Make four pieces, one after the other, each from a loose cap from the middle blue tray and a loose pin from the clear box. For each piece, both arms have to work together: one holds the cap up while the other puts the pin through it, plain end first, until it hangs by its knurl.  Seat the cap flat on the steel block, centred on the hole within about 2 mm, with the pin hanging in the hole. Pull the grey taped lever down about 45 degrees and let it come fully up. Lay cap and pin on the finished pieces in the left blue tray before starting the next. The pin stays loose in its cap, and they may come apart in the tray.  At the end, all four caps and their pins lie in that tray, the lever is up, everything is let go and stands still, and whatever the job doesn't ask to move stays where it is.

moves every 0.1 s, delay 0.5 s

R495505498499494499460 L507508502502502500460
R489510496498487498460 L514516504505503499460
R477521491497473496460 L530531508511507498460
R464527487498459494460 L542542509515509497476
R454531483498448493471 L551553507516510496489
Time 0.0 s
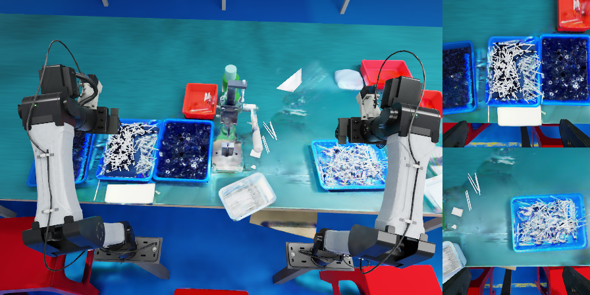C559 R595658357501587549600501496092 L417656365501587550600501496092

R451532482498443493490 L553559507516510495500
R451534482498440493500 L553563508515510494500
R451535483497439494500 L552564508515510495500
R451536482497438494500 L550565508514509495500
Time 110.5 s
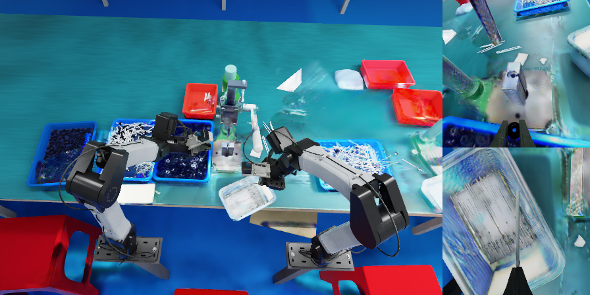C559 R537715344454589499517510598002 L494710377584550523510527404012

R476449502448537509499 L524475482520502497490
R477448503447536506499 L523474482520502496490
R478448504447535504499 L522471481520502495490
R478448507446534502499 L520470481520502494490
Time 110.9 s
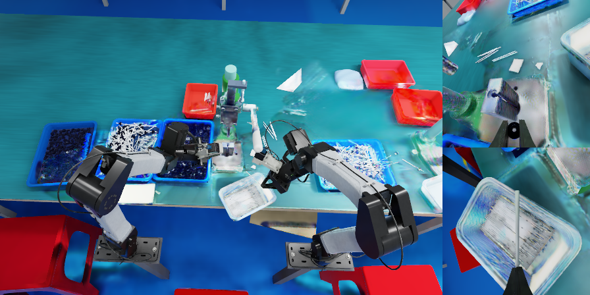C559 R535710339437577490550550571002 L502711372583548529508542410012

R480449508449532500499 L519469481518502494490
R482451509452529500499 L520469481517501494490
R486458509464523501499 L524468486514501494490
R490466508475517502499 L527468490511501494490
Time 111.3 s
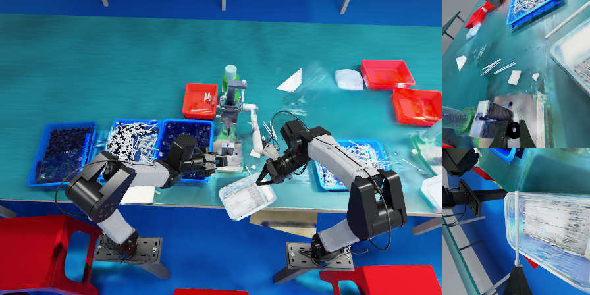C559 R529700337428564473564576511002 L508709365583542536507557418012

R494473507487511503499 L526469495509501494490
R496477506494507504499 L528467499508502494490
R498480506499504504499 L524467503507502493490
R498481506501503504499 L519470503506503493490
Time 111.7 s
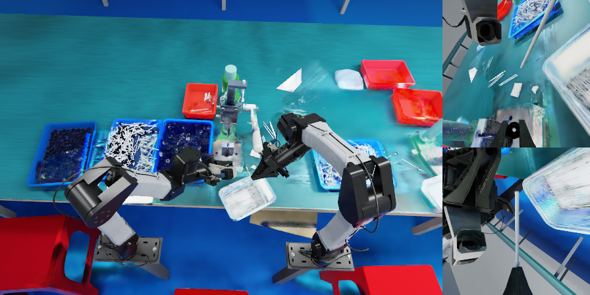C559 R524690338421550465562564454002 L513706358584535541508567426012

R499482506502502504499 L514475501505503494490
R499482506502502505499 L514475500504504494490
R499486505502502504499 L514475499504504494490
R500491502502501503499 L514475499504504494490
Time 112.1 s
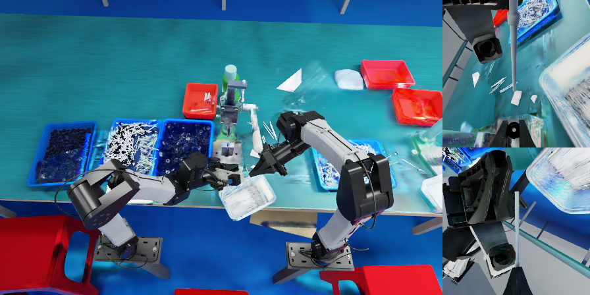C559 R523688338419547464558557442002 L517704357584533544509570429012

R500494500 L512479498504504495490
R500495500 L507485498503503496490
R500496500 L505489498502503497490
R501497499 L503492498501502498490
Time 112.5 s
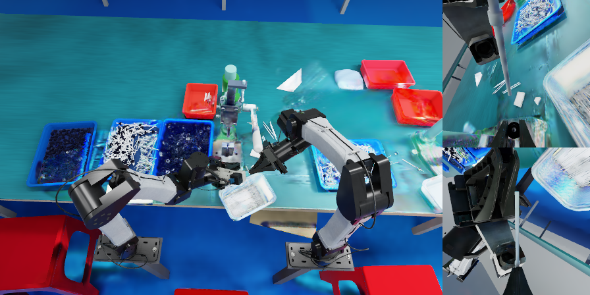C559 R523685340417545466556558441002 L518703357583533545510570430012

R501497499 L502494499
R501498499 L500496499
L500496500
L500496500
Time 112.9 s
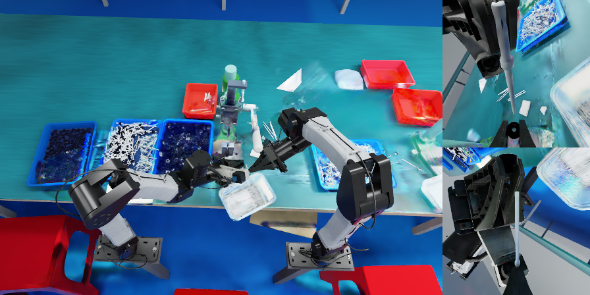C559 R523684340417544466555559441002 L520700357585529543511572431013

L500497500
hold
hold
hold
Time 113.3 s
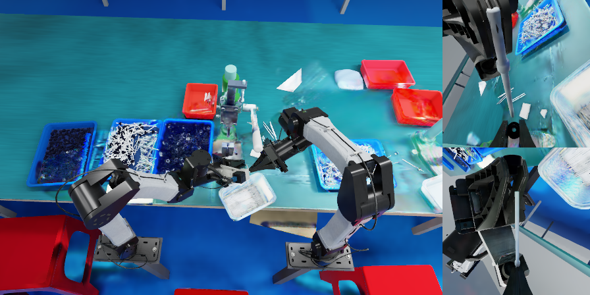C559 R523683340417544467555559441002 L521699357586528542510572431013

hold
L501499500500500500508
L504497498
L505498498
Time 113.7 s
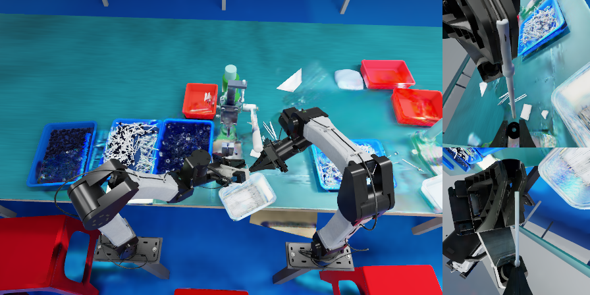C559 R523683340417544467555560441002 L521698357586528542511572431013

L504499498
L502502500
L500504501
L500504501
L499504501
L499504501
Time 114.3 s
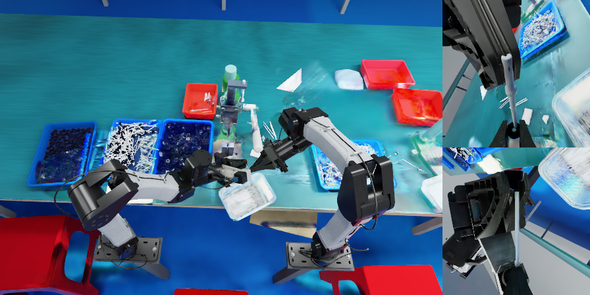C559 R523683340417544467555560441002 L523696355587526541510572432013

L499504501
L499504501
L499504502
L499503502
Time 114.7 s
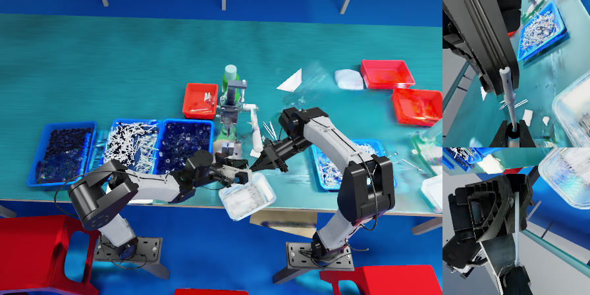C559 R523683340417544467555560441002 L523696355587526541511573432013

L499503501
L499502501
L499502501
hold
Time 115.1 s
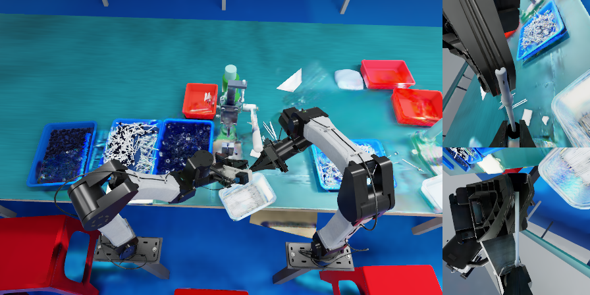C559 R523683340417544467555560441002 L523697355587527542510572432013

hold
hold
L500501499
L501500498
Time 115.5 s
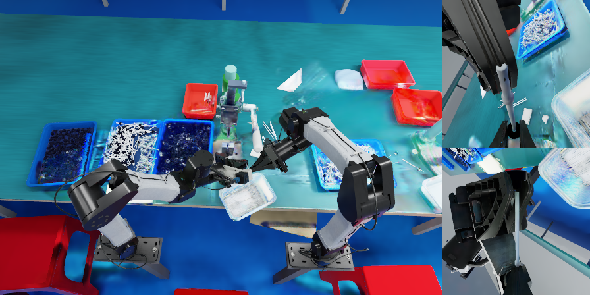C559 R523683340417544467555560442002 L523697355586527542511572431013

L500500498
L501499497
L500498496
L500496496
L499495496
L499494496
L499495497
L500497497
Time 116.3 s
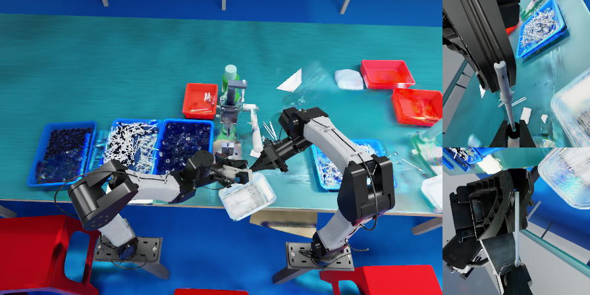C559 R523683340417544467555560442002 L523698355586528542510572431013

L500497497
L500497497
L500497497
L500497497
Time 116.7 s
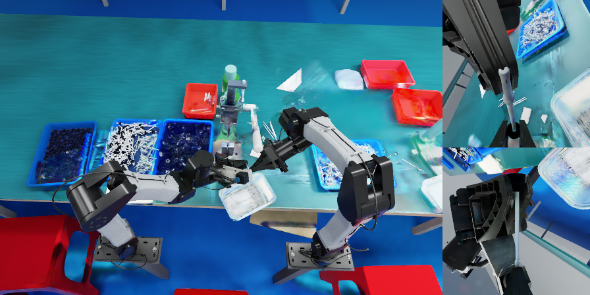C559 R523683340417544467555560442002 L523697355586528542511572431013

L500497497
L501498497
L501498497
L501499497
L501499497
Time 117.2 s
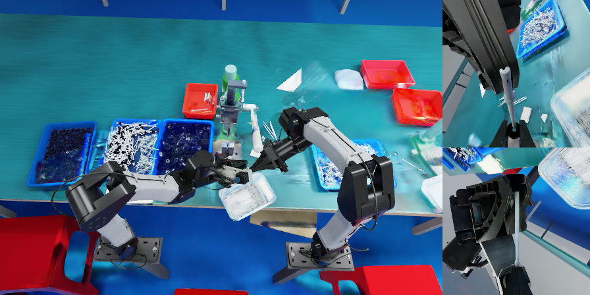C559 R523683340417544467555560442002 L523697355586528543511572431013

L501499497
L501499497
L501500497
L502502498
L503503498
L504503497
L503503497
L503502497
L502502498
L501501498
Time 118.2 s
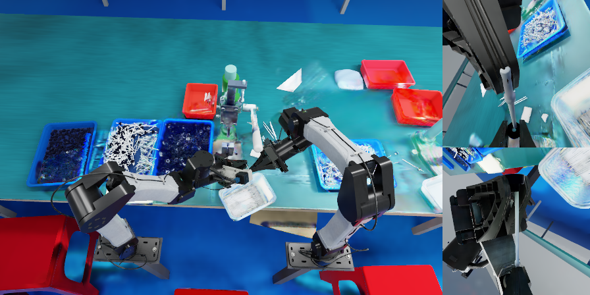C559 R523683339416544467555560441002 L523696355586528543511572431013

L501501498
L501501498
L501501498
L501501498
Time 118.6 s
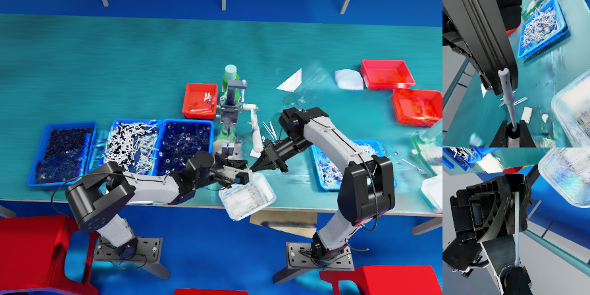C559 R523683339417544466555559441002 L523696355586528543511572432013

L501501498
L501501498
L501501498
L501501498
L501501498
L501501498
L501501498
L501501498
L501501498
L501502499
L502503499
L503504499
L503504498
L503504498
L503503498
L502502498
L502501498
L501502498
L502501498
L502501498
L501501498
L501501498
L501501499
L501501499
L501501499
L501501499
L501501499
L501501499
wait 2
L501502500
L501503502
R498493498499500503499 L497505509500495501500
R497491498499501505499 L497506510500494502500
R497491498499501505499 L496506511500494502500
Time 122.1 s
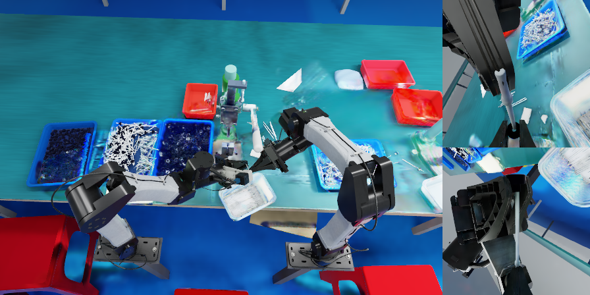C559 R523683339417544466555559441002 L523696354586527542511572431013

R496491498499501504499 L496505510500494502500
R497491498499501504499 L496505510500494502500
R497492498499500504499 L495504510500494502500
R497492498499500504499 L495504510500494502500
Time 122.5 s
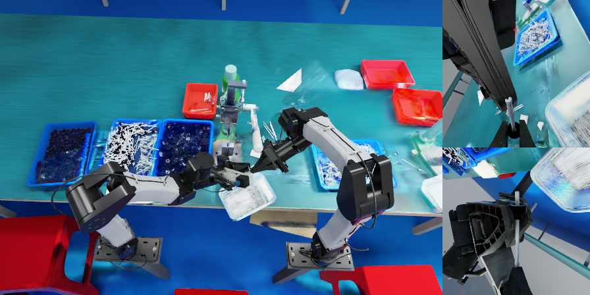C559 R524686340419548466558557442002 L525695351589526538509572431013

R497492498500500504499 L495504510500494502500
R496493499500500504499 L495505510500494502500
R497494499500500504499 L495505510500494502500
R498494498 L495506509500494502500
R498495498 L496506509500495502500
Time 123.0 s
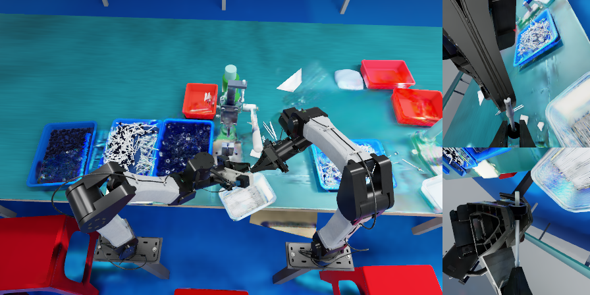C559 R524685340418547467557557441002 L525695351589526538509572431013

R498497498 L496506507500496502500
R499498498 L497506505499497502500
R500499498 L498505503
L499505502
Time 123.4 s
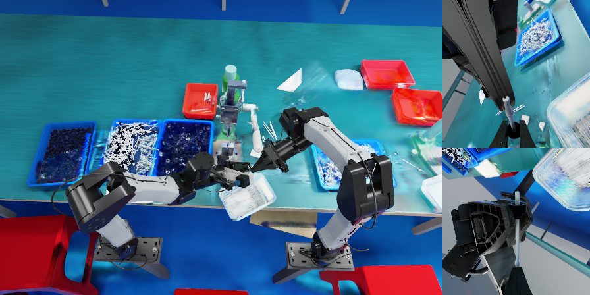C559 R524684340417545467556558440002 L525695352588525539510572431013

L500504501
R501502499 L500503499
R501503499 L501502498
R501503499 L501502498
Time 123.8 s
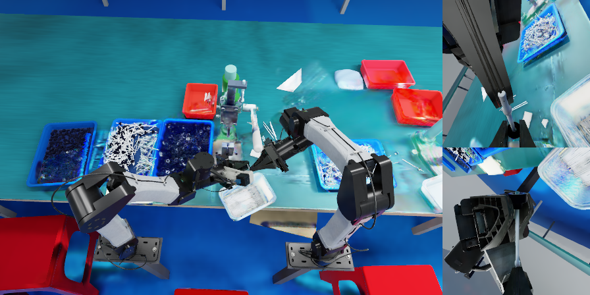C559 R523683340416543467554559440002 L524695354587526543512572432013

R501503500 L501502498
R501503500 L501501498
R501502501
R501502500
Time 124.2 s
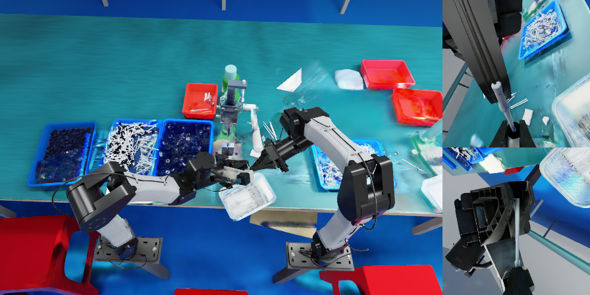C559 R523683340416543467554559440002 L524696354586527544512572432013

hold
R500503502
R500505504 L500499499499500501500
R500509509 L500499499498499501500
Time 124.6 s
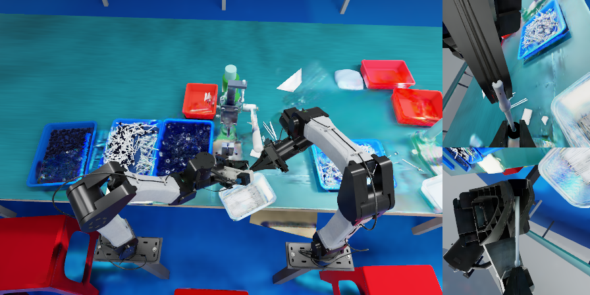C559 R523683340416543467554559440002 L524696354586527544512572432013

R499513513 L500498500498498501500
R498517517 L499497499
R497519521 L499496499499498500500
R498518520 L501494497500502497500
R499516519 L502491496502505494500
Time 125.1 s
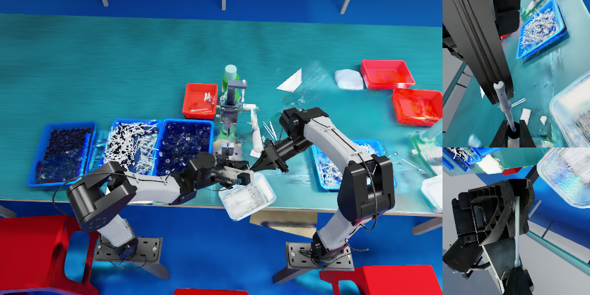C559 R523684340417544466555559441002 L524697354586529543511571431013

R499511516 L502490496503511488500
R499509514 L502492496504515484500
R500509512 L501496494504519483500
R500510509498501497499 L501497491504521483500
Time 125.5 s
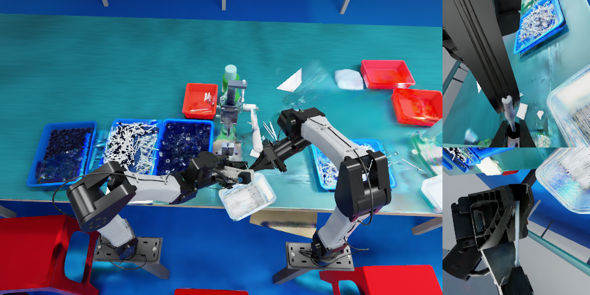C559 R523687342417543465555559441002 L523699355583533544511569429013

R499510508498500497499 L501498490502518487500
R499510507497500497499 L501497490501515490500
R499508506498500497515 L501495490500510494500
R501506505499501498515 L503492489501508496500
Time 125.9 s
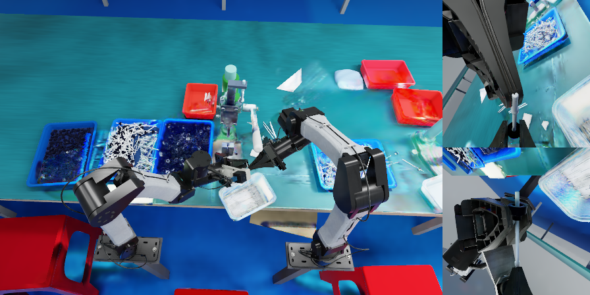C559 R523687344416543467554562442002 L524697356592517536514571431013

R502504503500501497510 L503490491502506497500
R504505499498501496500 L499490501503500497500
R504505499498500496500 L498490506503496497500
R504505499498500496500 L498490509503495497500
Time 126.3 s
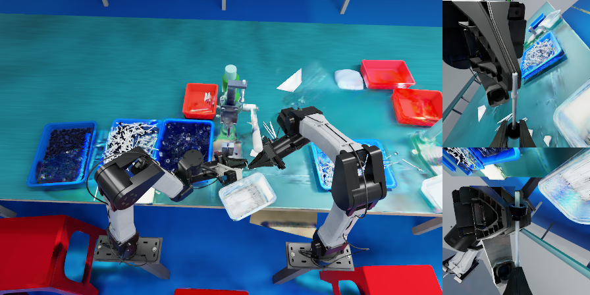C559 R522689345416542466554560441006 L523699356597506524513569429013

R504504500499500497500 L497493509502495498500
R506501500 L498494508501495499500
R514491502501501500500 L498495507501495499500
R522483506504503501500 L498495505501496499500
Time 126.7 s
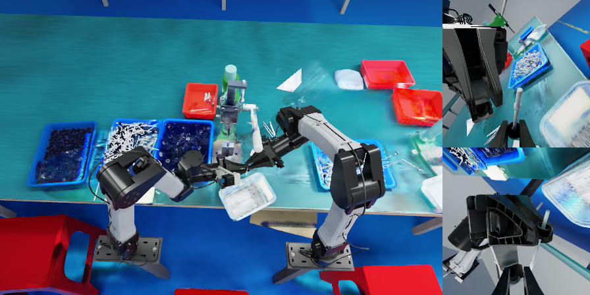C559 R522689346416542467553562442015 L524698351599505515507569428013

R529465503516506506500 L495496506496492497500
R532449495527508510500 L492498506492488495500
R532428483534511514540 L486503509483479492500
R529421474534513516540 L481508512476472490500
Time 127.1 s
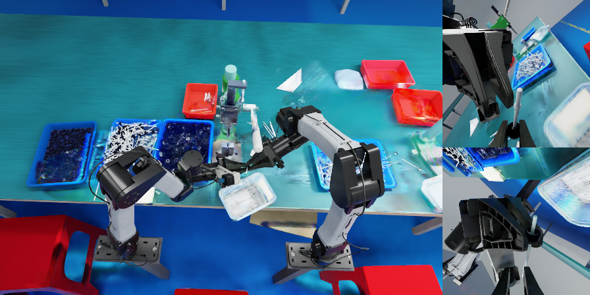C559 R523689346417543466555559440016 L524697352598504517510569429013

R515423475520513516519 L477510518470465488500
R503425478507512515500 L473508523468460486500
R490430485493510513500 L470506526468457485500
R483432488486509511500 L466508527468455485500
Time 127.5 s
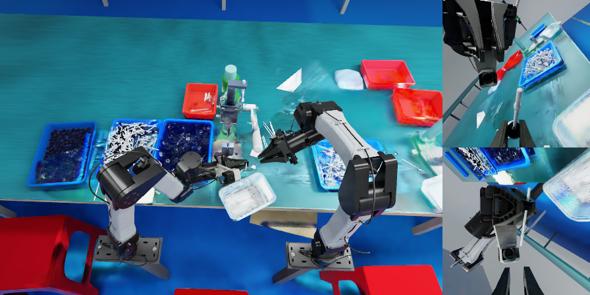C559 R534674347411544485545574450037 L523696355596500528521565427013

R479448489484507508500 L465508527470456484500
R479465488483505506500 L467503528474458483500
R488482489484504503500 L475498531482466483500
R496493491487503501500 L483496531489475485500
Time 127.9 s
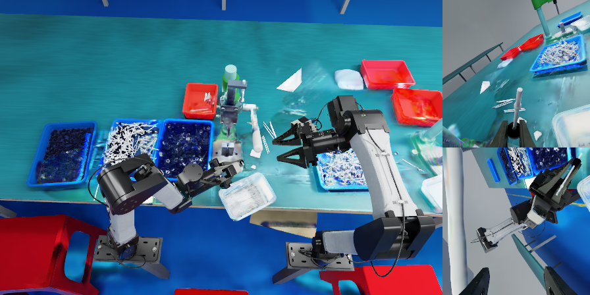C559 R537650341406534506530588464056 L518699359581506558552539424013

R500497495493502500500 L490499526495485489500
R500497495 L494505522497492494500
R500497495 L495509516498496499500
R500497495 L498505511
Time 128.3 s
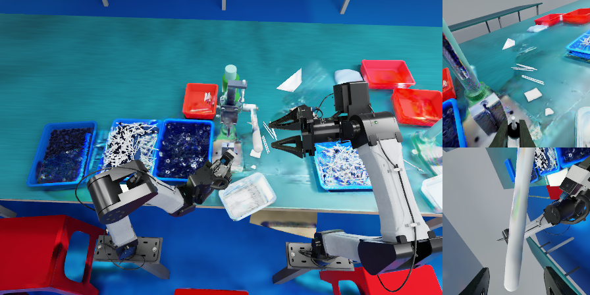C559 R530637340404527507521587455056 L509705366552524582582513444013

R500497495 L501502508
R500497496 L501502506
R500498497 L501503506
L501503505
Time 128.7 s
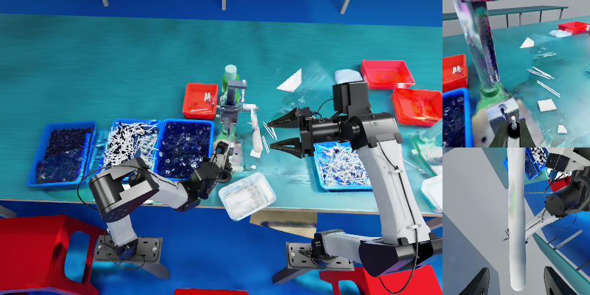C559 R530637340404527507519584449056 L507705372544524587589504454013

L501503505
L501502504
L501501502
hold
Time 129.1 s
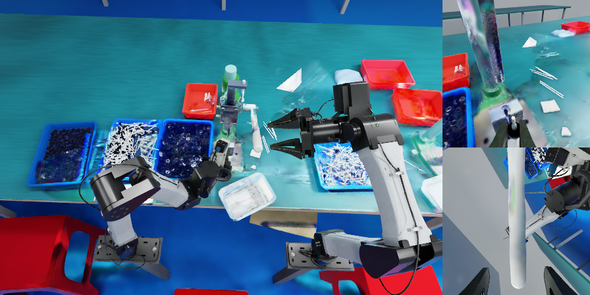C559 R530636339404527507519584450056 L507704373544523587589503454013

hold
hold
hold
hold
